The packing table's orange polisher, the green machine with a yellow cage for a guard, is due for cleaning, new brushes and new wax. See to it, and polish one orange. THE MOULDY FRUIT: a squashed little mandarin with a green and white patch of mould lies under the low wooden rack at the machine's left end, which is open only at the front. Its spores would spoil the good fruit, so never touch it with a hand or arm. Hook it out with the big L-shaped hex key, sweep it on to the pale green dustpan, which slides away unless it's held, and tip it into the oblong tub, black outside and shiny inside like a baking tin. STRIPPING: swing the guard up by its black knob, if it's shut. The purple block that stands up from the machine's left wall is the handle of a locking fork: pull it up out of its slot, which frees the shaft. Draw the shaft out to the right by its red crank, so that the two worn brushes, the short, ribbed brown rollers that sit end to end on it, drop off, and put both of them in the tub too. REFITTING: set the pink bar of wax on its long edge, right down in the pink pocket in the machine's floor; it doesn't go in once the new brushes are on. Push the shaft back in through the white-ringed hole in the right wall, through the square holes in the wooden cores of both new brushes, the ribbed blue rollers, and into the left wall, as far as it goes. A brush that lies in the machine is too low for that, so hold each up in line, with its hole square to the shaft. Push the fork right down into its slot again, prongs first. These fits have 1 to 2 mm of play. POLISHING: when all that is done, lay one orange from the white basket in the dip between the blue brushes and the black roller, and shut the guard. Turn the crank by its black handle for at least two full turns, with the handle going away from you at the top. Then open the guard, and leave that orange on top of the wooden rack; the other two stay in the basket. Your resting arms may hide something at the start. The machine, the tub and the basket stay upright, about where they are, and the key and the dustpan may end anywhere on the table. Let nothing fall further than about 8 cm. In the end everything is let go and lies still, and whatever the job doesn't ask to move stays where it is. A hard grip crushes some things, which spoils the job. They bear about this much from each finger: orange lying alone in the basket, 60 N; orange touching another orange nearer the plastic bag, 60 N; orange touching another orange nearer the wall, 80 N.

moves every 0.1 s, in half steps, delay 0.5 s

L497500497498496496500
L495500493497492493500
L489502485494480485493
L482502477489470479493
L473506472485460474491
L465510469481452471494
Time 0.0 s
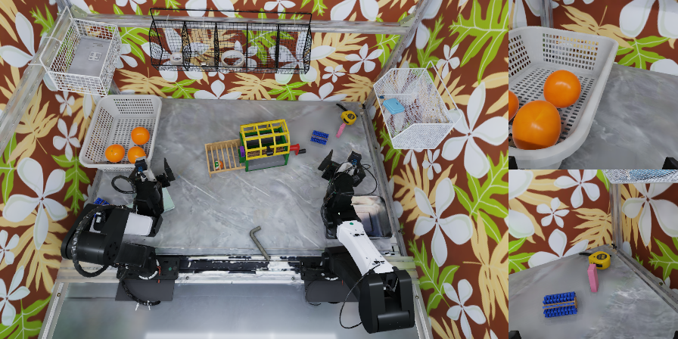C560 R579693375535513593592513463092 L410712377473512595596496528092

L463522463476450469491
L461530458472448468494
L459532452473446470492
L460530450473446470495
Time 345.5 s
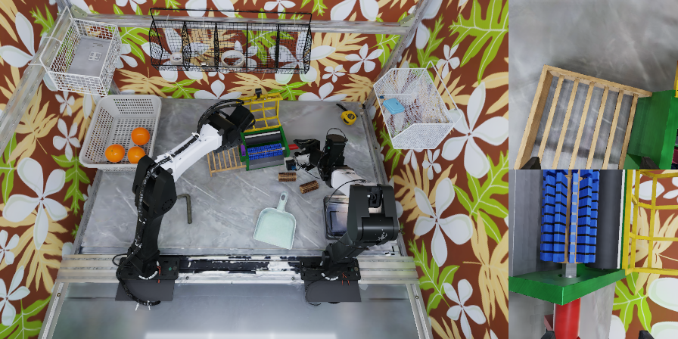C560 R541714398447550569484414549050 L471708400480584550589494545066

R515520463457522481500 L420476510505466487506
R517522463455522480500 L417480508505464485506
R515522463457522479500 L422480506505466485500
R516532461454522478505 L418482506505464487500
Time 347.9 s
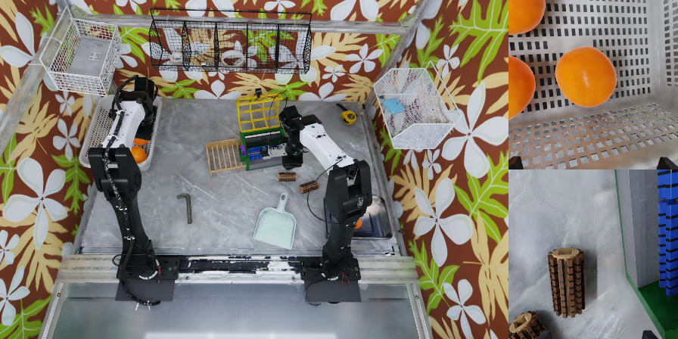C560 R533720384495599509497491600055 L395711415465589530509472596085

R519512477485500489500 L485502515
R519512477485500489500 L486502512
R519514479487500490500 L484504513
R519514479487500490500 L486504512
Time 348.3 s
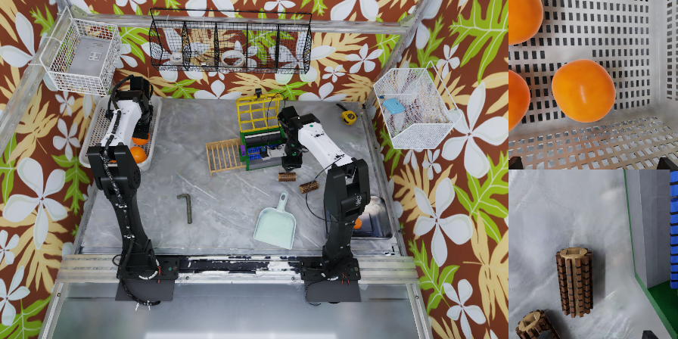C560 R534720383496600506498494600055 L392713417465589529506472596085

R519514479487500490500 L490502513
R519514479487500490500 L494500511
R519514479487500490500 L498498510
R520514481487500490500 L497498508
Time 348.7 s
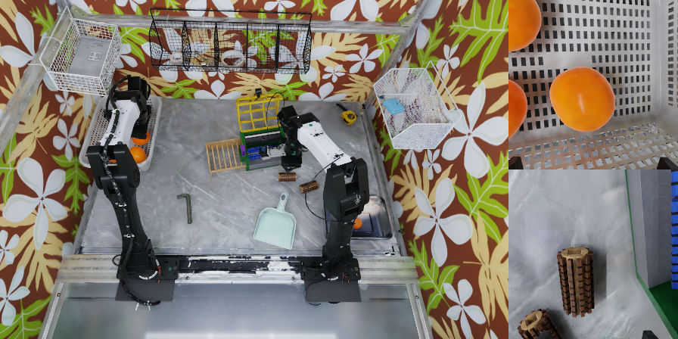C560 R533720382497600505499495600055 L390714418465589529506472596085

R518512482488500492500 L497498508
R514508488491500495500 L497498508
R511504491494500496500 L497498508
R510502494 L497498508
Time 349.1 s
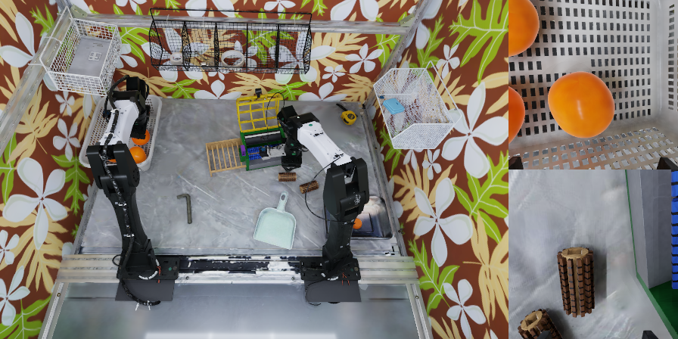C560 R534720382497600504499496600055 L389714418465589529506472596085

R510502494 L497498508
R508502494 L497500503
R509502496
R509502496
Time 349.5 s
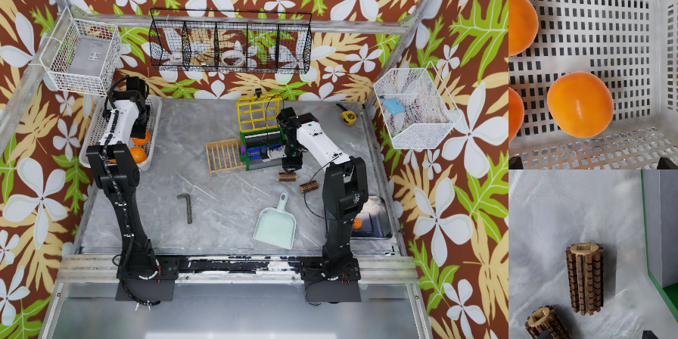C560 R535721381499600501499499600055 L389714419465589529506471596085

R509502496
R509502496
R509502496
R507502497
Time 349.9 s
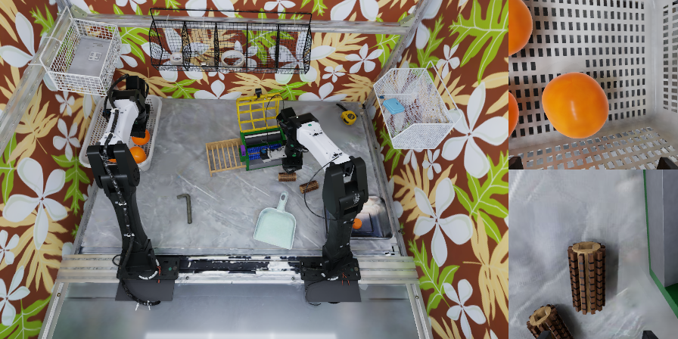C560 R535721380500600501499499600055 L389714420465589530506471595085

R503502497
hold
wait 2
R502512499
R501524497
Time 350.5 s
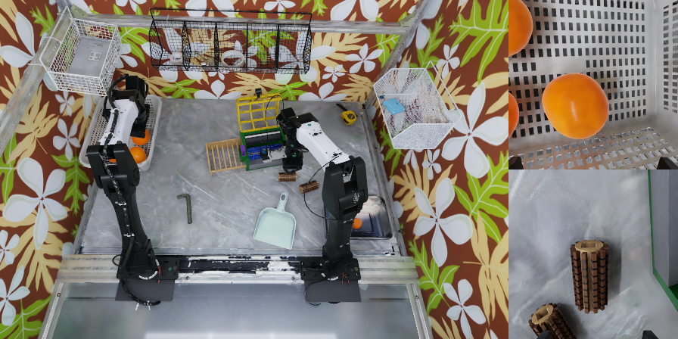C560 R535722380501600499499501600055 L389714420465589530506471595085

R500548496500496500500
R500566494
R499556498
R498550505
R496544510505496502500
R497542508
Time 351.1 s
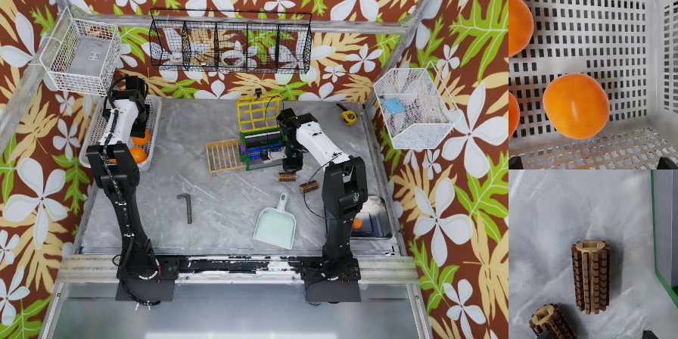C560 R536724379501600498499502600055 L389714419466589530506471595085

R498540505
R499534503
R499530503
R499528503
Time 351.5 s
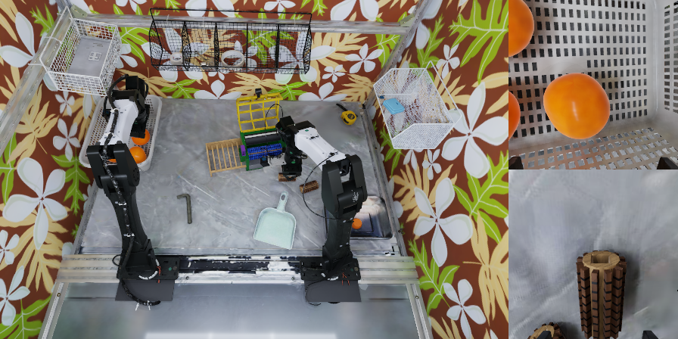C560 R536731378501600498498502600055 L389714419466589529506471595085

R500526500
R500526500
R499526498
R499522498
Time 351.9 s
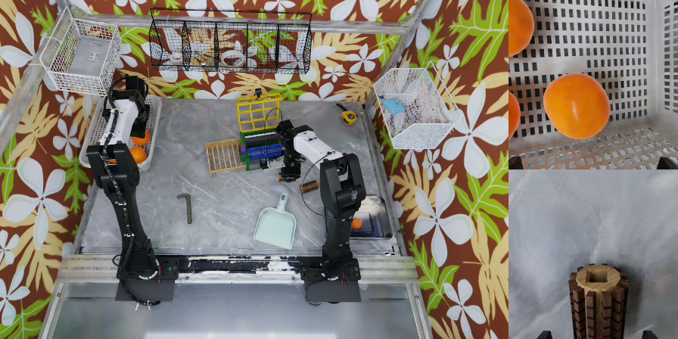C560 R536736378501600498498502600055 L389714419466589529506471595085

R501516497
R501512497
R501510497
R503510497
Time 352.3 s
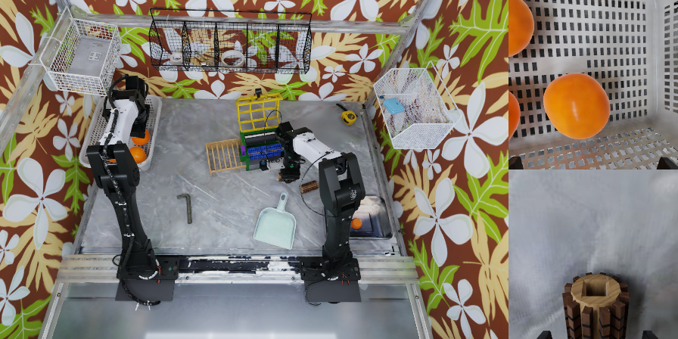C560 R535739379501600499498501600055 L389714419466589529506471595085

R503510497
R502510495
R502510495
R502510495
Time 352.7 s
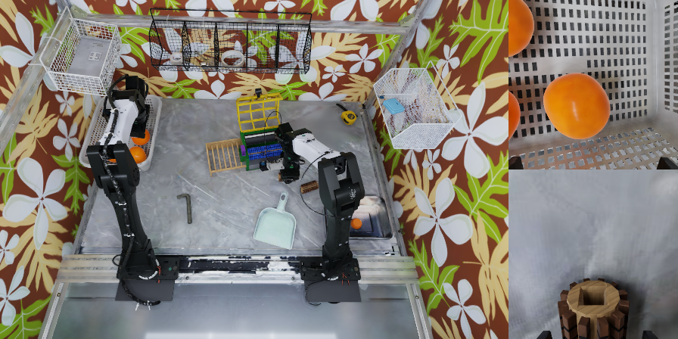C560 R535739379501600499498501600055 L389714419466589529506471595085

R502510495
R502510495
R500510496
R501506497
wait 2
R499502498501500502495
R499502498501500502495
R499502498500500500490
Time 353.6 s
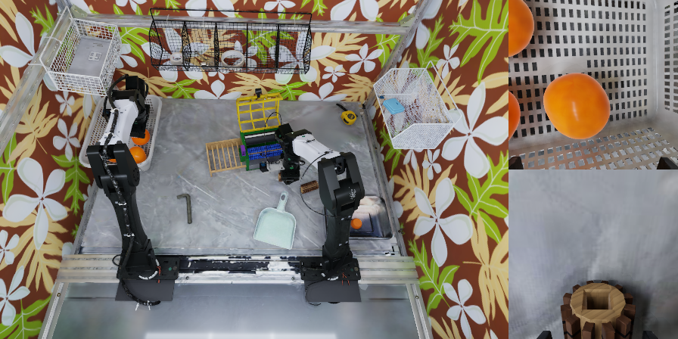C560 R536740379501600499497501600055 L389714419466589529506471595085

R498500501501500502490
R498498501501500502490
R498498501501500502490
R498498501501500502490
R498498501500500500490
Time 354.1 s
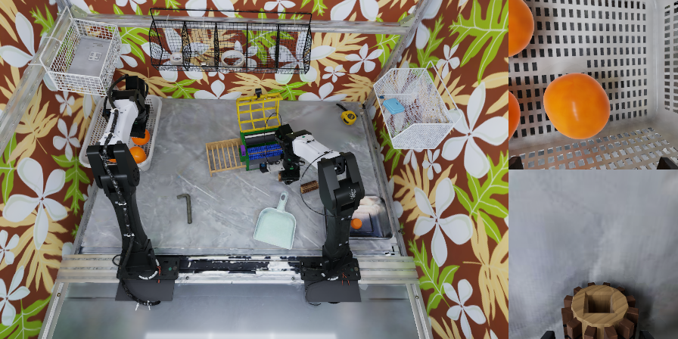C560 R536741378501600499497501600047 L389714419466589529506471595085

R498498501500500500495
R498498501501500502495
R500498500501500502495
R498498501500500500505
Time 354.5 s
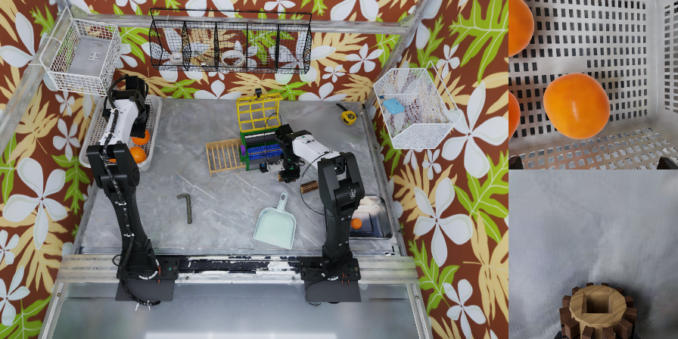C560 R536741378501600499497501600036 L389714419466589529506471595085

hold
hold
hold
R500482500
